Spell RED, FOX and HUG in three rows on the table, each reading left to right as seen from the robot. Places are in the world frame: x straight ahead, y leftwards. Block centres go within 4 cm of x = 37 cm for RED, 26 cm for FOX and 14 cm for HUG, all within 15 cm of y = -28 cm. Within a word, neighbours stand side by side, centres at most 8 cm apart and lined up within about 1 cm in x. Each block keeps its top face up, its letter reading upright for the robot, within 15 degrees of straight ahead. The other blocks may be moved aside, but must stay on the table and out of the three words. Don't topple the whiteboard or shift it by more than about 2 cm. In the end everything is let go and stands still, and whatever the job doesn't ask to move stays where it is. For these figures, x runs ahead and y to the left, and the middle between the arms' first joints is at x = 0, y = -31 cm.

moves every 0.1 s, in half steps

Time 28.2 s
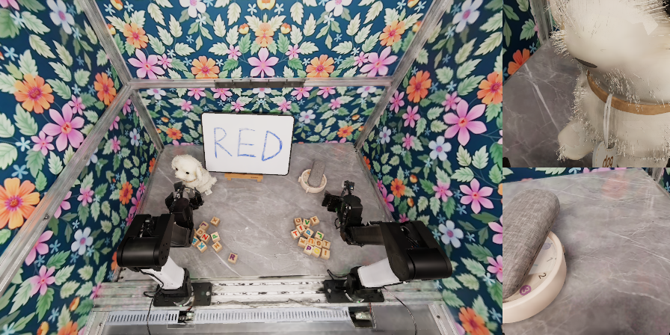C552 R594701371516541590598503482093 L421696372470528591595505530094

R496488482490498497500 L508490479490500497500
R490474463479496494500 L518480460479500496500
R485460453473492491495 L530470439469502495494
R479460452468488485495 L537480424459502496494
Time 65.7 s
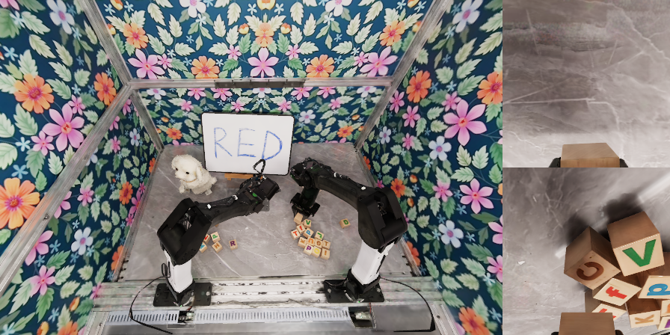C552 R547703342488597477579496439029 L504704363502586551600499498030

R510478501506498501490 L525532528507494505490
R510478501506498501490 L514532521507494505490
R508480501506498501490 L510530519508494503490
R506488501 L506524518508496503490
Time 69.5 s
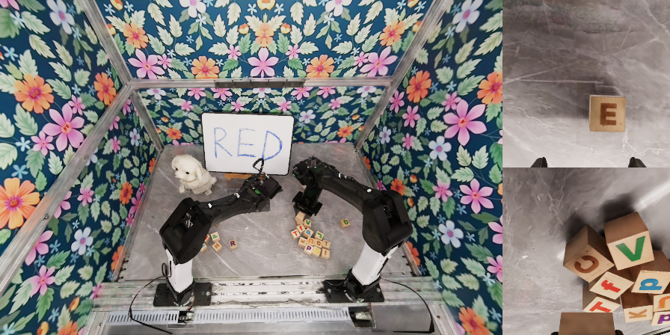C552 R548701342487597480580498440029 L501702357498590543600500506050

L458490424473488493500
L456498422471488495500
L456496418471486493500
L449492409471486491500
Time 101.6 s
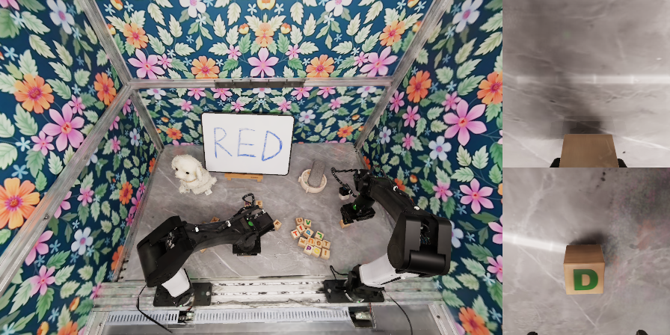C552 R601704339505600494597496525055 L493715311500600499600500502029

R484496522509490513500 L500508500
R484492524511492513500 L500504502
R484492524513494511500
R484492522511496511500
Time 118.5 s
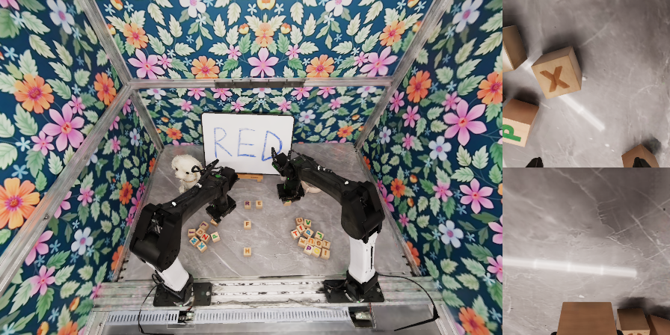C552 R536700360499600499599501511029 L468701343499600498569502572055

R443512514498512496490 L470502505502472500500
R443512516498512496490 L472502505502472500500
R443522514498510496490 L470502505502472500500
R449528511498510496490 L471504507502472500500
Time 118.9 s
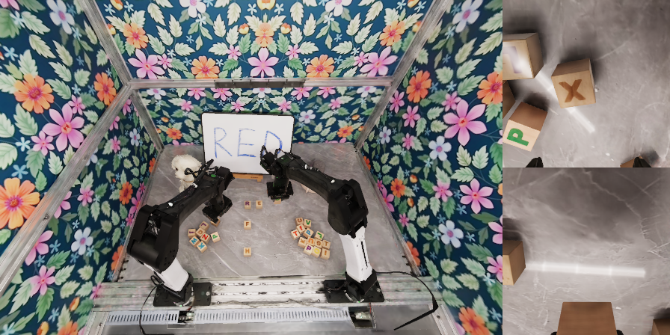C552 R524702363499600499600501507029 L464701343499600497559503581055

R459538512498510496490 L471506507502470500500
R465544514500510498490 L473508507502472500500
R483546508500508498490 L481510506502476500500
R489546511502506500490 L486510503502478500500
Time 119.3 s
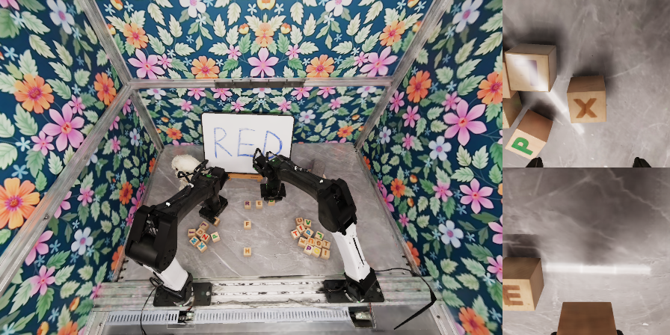C552 R519707364500600497600500504029 L460702343499600497551503586055

R495542511 L492508503502484500500
R501546506 L494504503502488500500
R504542502 L494502505504490500500
R502538502 L494502505504492500500
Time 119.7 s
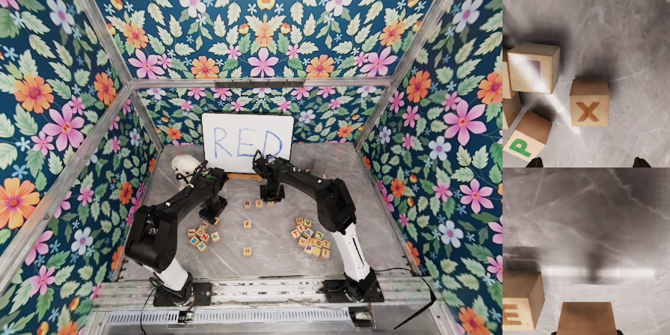C552 R519710364499600499600501503029 L460703343499600497547503588055

R502536502 L494502505502494500500
R504536502 L494500505
R510538501497502494490 L494500505
R512536503497504494490 L496500502
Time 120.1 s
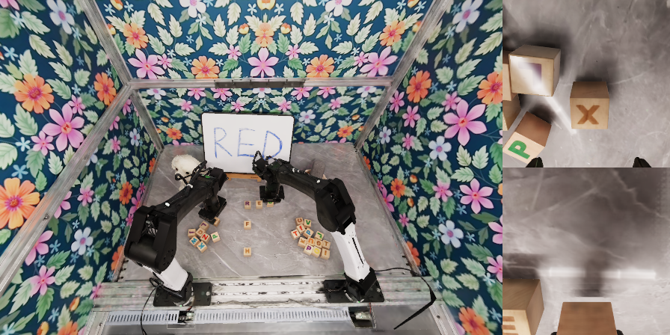C552 R518713365499600499600501503029 L459703343500600498545502589055

R514534503497504494490
R514528503
R514524503
R512524503
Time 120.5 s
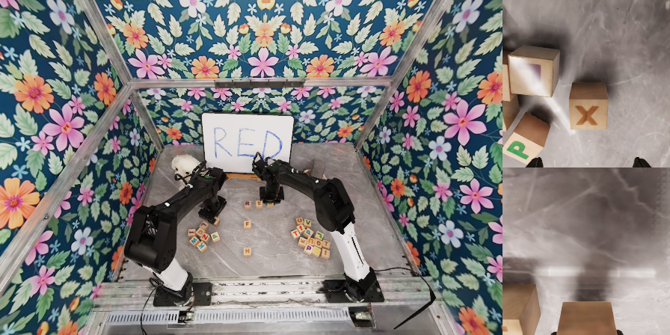C552 R518714364499600498600501502029 L459703343500600498544502590055

R512522503
R512522503
R510520501
R508514501
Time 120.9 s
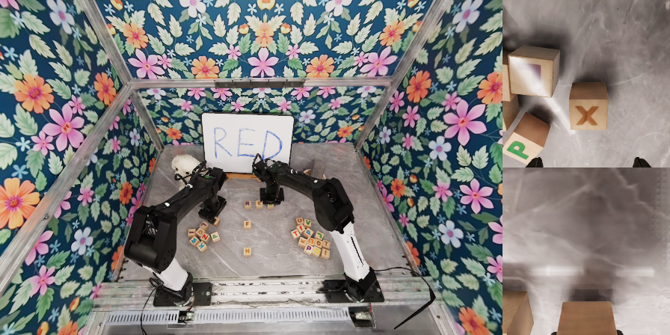C552 R519716364501600497600499502029 L459703343500600498544502590055

R504504504
R502498504
R502498504
hold
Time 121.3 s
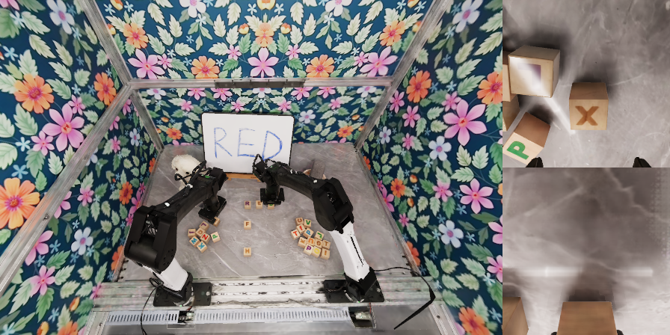C552 R520717364501600498600499502029 L459703343500600498544502590055

hold
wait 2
R498498500500500502518 L497518506502498500494
R498498500500500502518 L491538511504496500494
R498498500500500502516 L491548511
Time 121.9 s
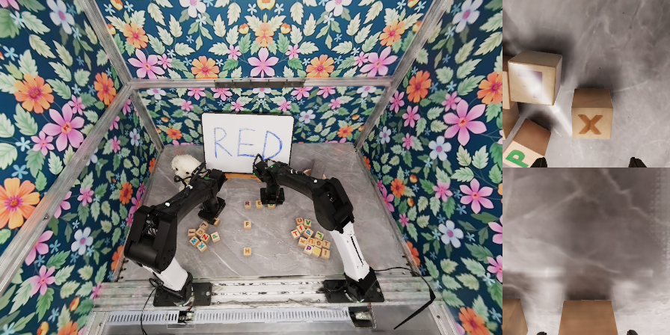C552 R520717365501600498600499501044 L459705343500600498544502590050

L495548511
R500468498 L501542512502500500500
R500438498 L503542510
R500432498 L503534508
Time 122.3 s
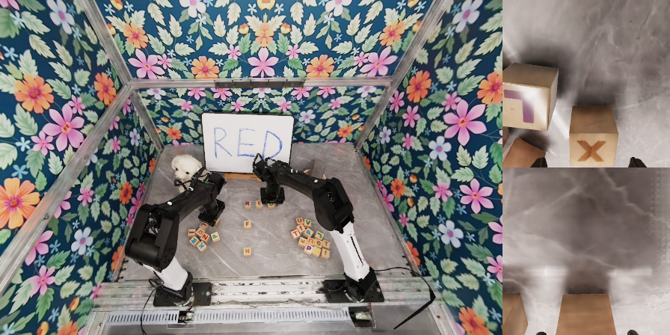C552 R520714365502600498600498501045 L458711343500600500542500591050

R512426479506504499491 L501532506
R529430453510510497491 L501528506
R538428438514514495494 L500530504
R538434438520516496488 L502528502496502500500
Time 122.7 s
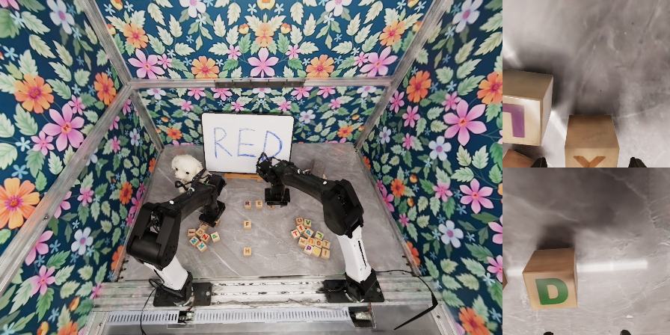C552 R525709359505600497600495497037 L458713344500600500542499591050

R532448436524514500488 L504526500
R537466432524516498494 L506524499
R527474453522514500500 L506522497496504500500
R524476459524514502488 L506518499494504501500
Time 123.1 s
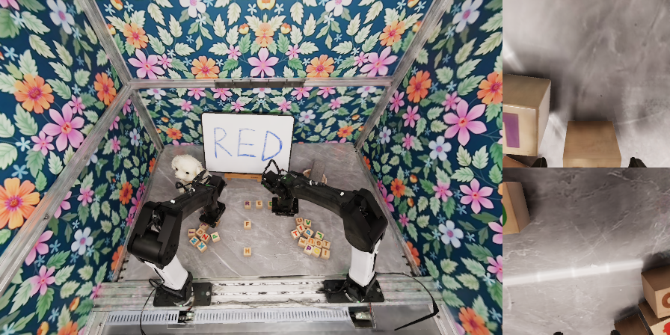C552 R532705346508600505599492490023 L458715344500600500542499591050

R526478455526514501488 L506516499494502501500
R536480438526516499493 L506516499
R526476455522514502500 L506512499
R526476459524514504492 L506510501
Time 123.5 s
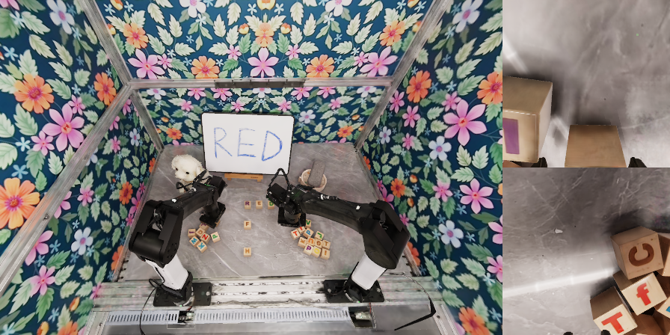C552 R538704336511599512598491483012 L458716343500600499542501591050

R532480455524516502492 L504508502
R542484435524516500500 L504504504
R531482453522514502500 L505498506
R532482457522516502496 L505496506
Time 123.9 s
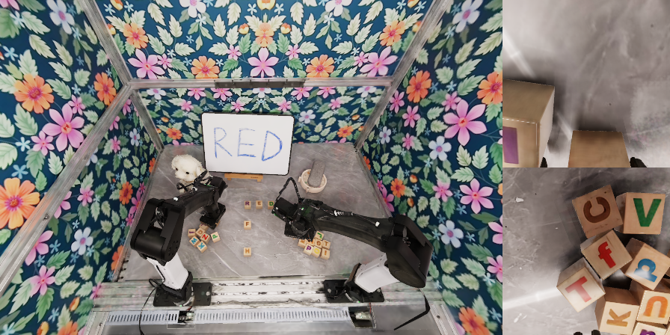C552 R544703327512597519597492477002 L458717343500600497542503591050

R537484452524518502500 L505496506
R537488450522516500500 L502498504
R539486450522516500500
R542486454520516500500
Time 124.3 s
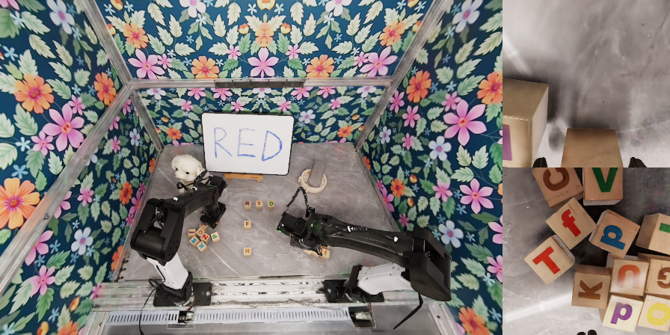C552 R548703318513595527596495471000 L458717344500600498543502590050

R546490453520516498500
R546490455518516496500
R541492464516516496500
R539494470514514497500
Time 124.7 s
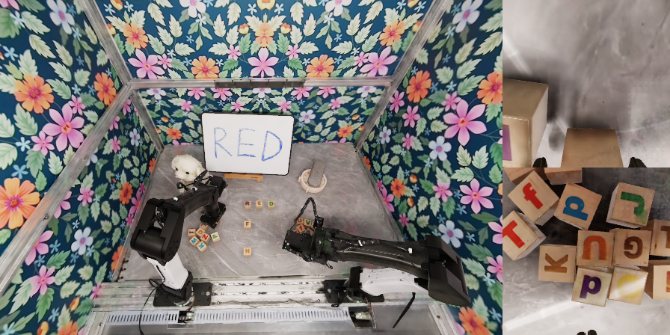C552 R552703311514594532594497467000 L458717344500600498543502590050

R532494483512510497500
R529494485512510497500
R527494487512508497500
R525494487510506497500
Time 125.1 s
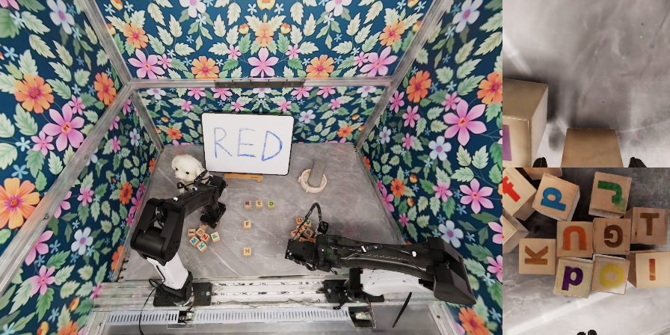C552 R555703308516593534593497463000 L458717344500600498543502590050

R525494489510504497500
R523494492510504497500
R523496492510504497500
R525498493508504497500
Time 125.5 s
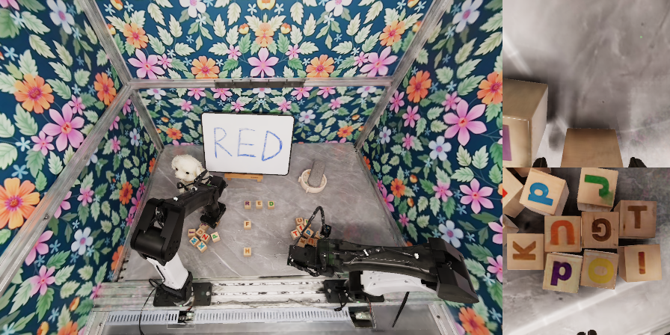C552 R556704305517592536592499461000 L458717344500600498543502590050

R526502495508506497500
R522500498508504495500
R518496500508502495500
R514494503508500497500
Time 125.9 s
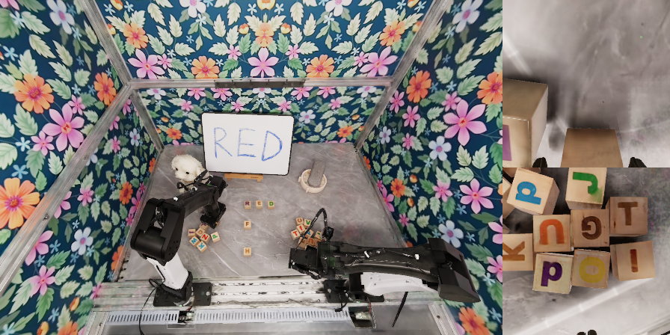C552 R558704305517592536591499458000 L458717344500600498543502590050

R514494503506500495500
R514494503506498495500
R512492503506498495500
R512494503504498496500
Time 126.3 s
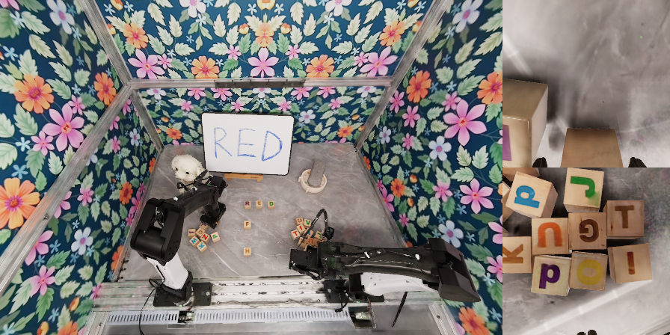C552 R558704305518591538591499458000 L458717344500600498543502590050

R510496501
R506498501
hold
hold
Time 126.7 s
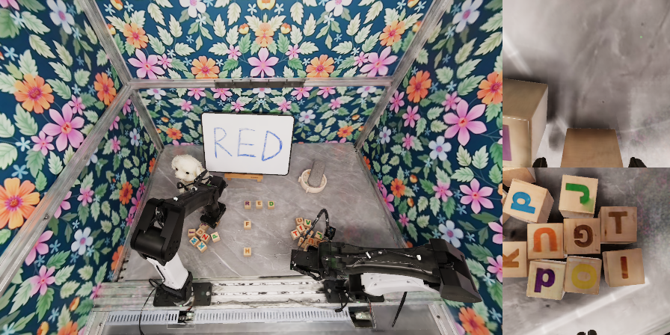C552 R559704305519590539591498458000 L458717344500600498543502590050

hold
hold
R494518501500500504500 L500500500500500500460
R488538503 L500500500500500500460
R490548503 L500500500500500500469
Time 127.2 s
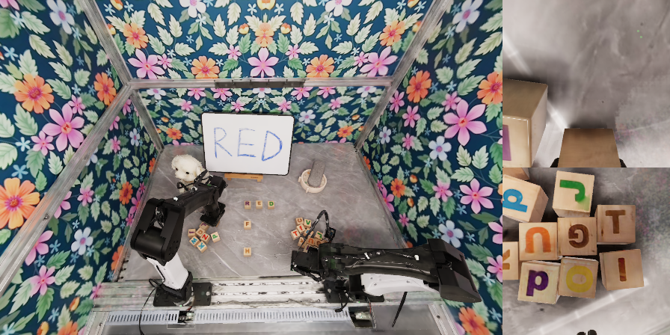C552 R560707305520590538591497459000 L458717344500600498543502590029

R486546503 L500500500500500500472
R484540504503500506500 L500476500500500500472
R482534504503500506500 L500452500500500500472
R484532504501500506500 L500426498
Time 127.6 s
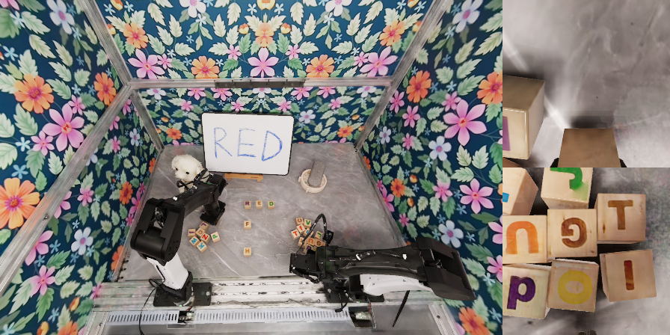C552 R561712305521590538591497459000 L458715345500600498543502590029

R486528503501500506500 L499406494
R486524503 L524414483500516502490
R488522503 L550430477498530502490
R488516503 L545458471494530503490
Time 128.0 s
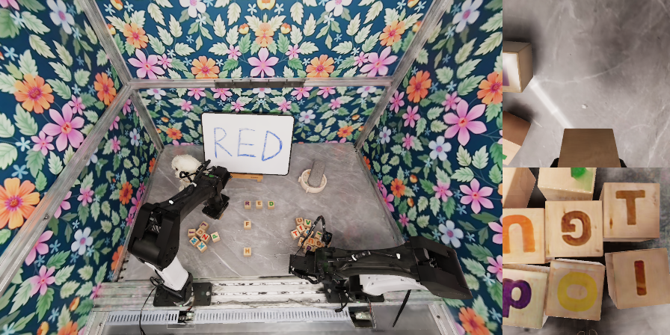C552 R560716305520590539591498459000 L465703346501600500551499586029

R490510503 L550474473494530503490
R490506501 L556484478494532505490
R492506501 L558490482496532504490
R494504501 L569496483496536504490
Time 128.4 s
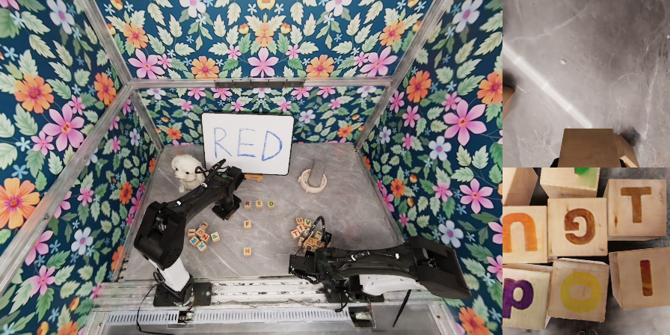C552 R560716305519590539591499459000 L474700344501600500564500577029

R494504501 L567498483496536504490
R496504500 L559496488498532504490
R496502500 L565496487498536504490
L567496487498538504490
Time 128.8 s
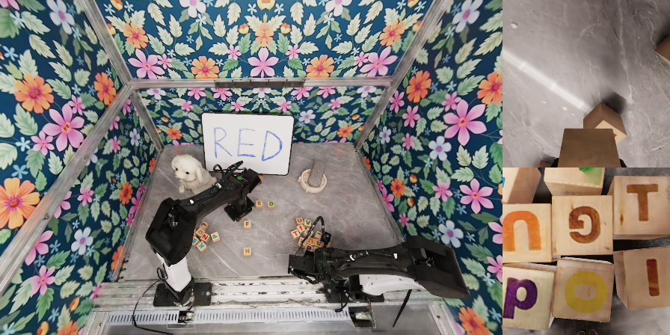C552 R559717305519590539591499459000 L486700342501600499577500564029

L557498490498534504490
L561498488498536504490
L563498488498538504490
L557496490498534504490
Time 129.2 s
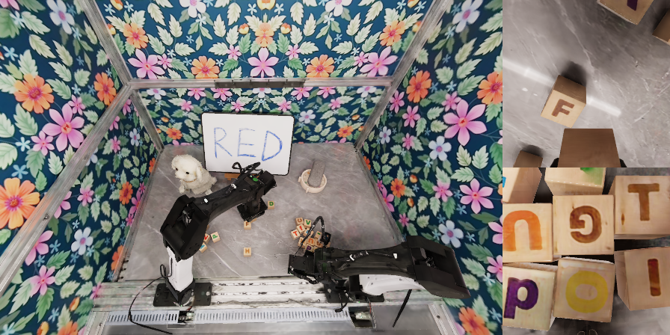C552 R559717305518590539591499459000 L498700341501600499588500548029

L561502490498536504490
L563504488499538506490
L551506489499532506490
L551514489500532504490
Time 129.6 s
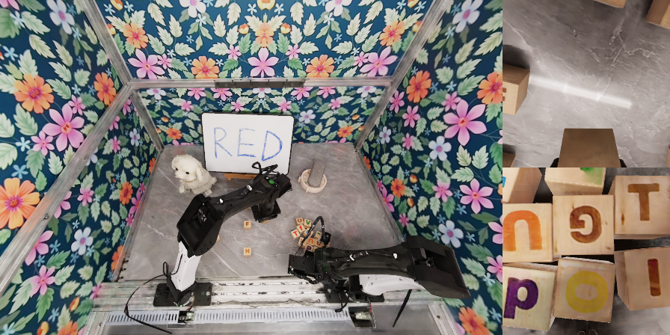C552 R559717305518590539591499459000 L512702340501600499596499528029

L545520491500532504490
L542528498500532504490
L540534498502532504490
L526536499502528504490
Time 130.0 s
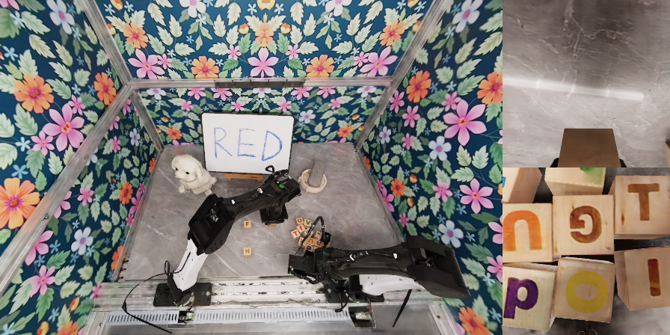C552 R559717305518590539591499459000 L519707338499600497599501513029

L521534504504524502490
L513520509504516500490
L509520509504514500490
L505520508504512500490
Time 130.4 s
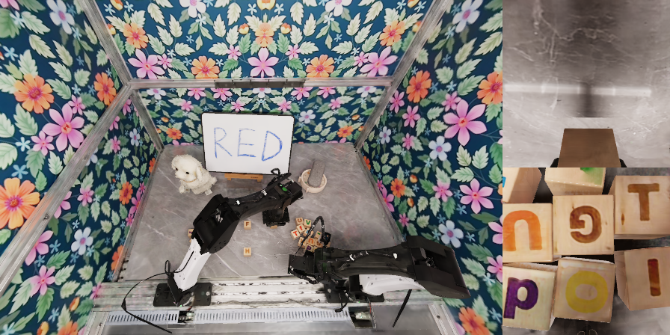C552 R559717305518590539591499459000 L521710338500600498600501504029

L503520506504510500490
L498522502502508502490
L494528499502504504490
L492528497
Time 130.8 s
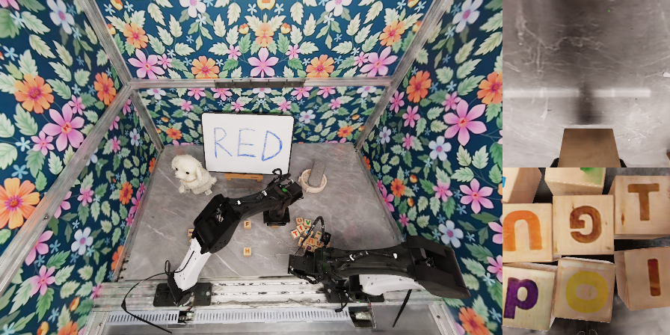C552 R559717305518590539591499459000 L522712339501600499600499501029

L488528499
L486526503501500506490
L484524504
L484522504
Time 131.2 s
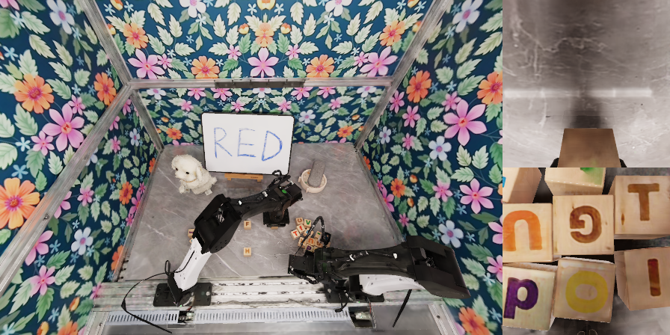C552 R559717305518590539591499459000 L521714339501600498600499501029

L486518503
L488514503
L488514503
L488512503
L486512503
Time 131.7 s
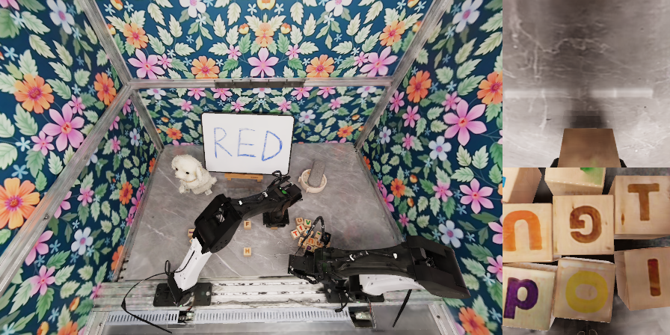C552 R559717305518590539591499459000 L521715339500600499600500501029

L488512501
L490508501
L496504500
hold
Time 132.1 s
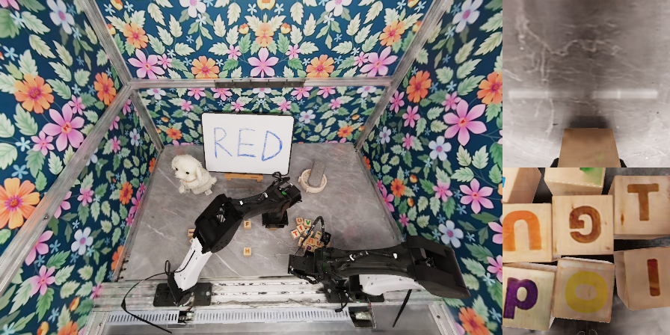C552 R559717305519590539591499459000 L520716338498600499600502500029

hold
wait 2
R503500510 L498500500498498500518
R506500519 L500500500498498500518
R509500527 L500498500498500500516
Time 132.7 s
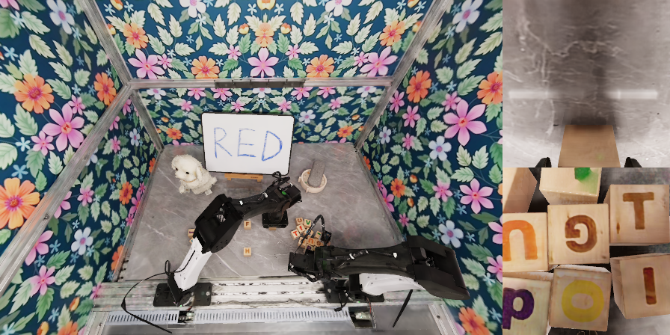C552 R560717306520590538590498457000 L520716339498600499600502501045

R507500531502498502500
R505500534502496504500 L500468500
R508502535502496504500 L500438500
R505502528502494504500 L502436502
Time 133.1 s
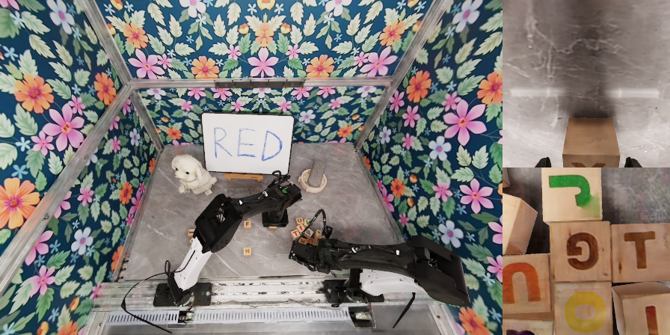C552 R562717311520591537590498455000 L520713339498600498600502501045

R506504523502494502500 L490424499
R506504523504492502500 L471416495
R509504525504496504500 L465406493
R509502525504494504500 L450402499503500494500
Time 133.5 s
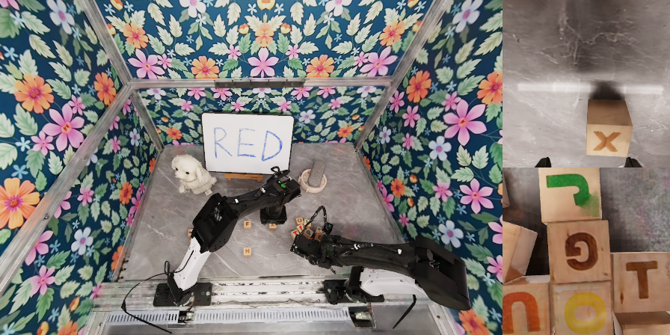C552 R563717314520591537590498456000 L516706339495600496600505501045

R507502525504494504500 L436410498505500491500
R505502526504494502500 L417426496503500494500
R502502520502494502500 L435450493
R502502518502496502500 L437468492
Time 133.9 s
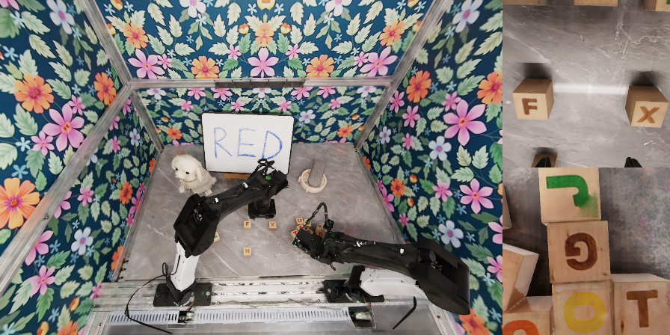C552 R565717317520591537590498457000 L506698340497600498600503504045

R504502518 L433478491502506496500
R504504520 L419480490502504496500
R502504520502496504500 L418472500505504491505
R500504518502496504500 L422470506509504489505
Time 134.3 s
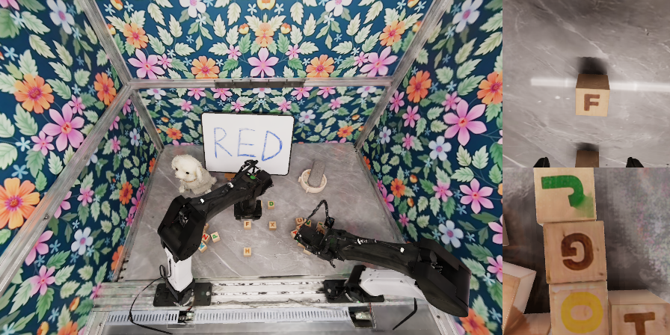C552 R566717320521591537590497457000 L491698339495600495600505505048

R497504512502496504500 L452476503507506491500
R497504508502494504500 L462480500507506491500
R497504506502494504500 L464484502507506491500
R494500503 L455486496505506493500
